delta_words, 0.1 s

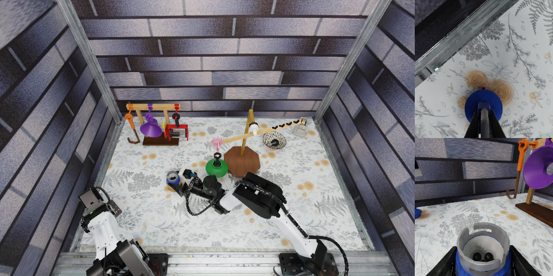R -147 822 435, -92 0 38, 38 -1 92, 59. L -407 848 289, -36 87 33, 68 0 73, 12. Camera 893, 0 78 63, 100 0 0

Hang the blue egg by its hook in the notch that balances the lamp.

R up 3 tipaway 0 close 41 L up 3 tipaway 0 close 12
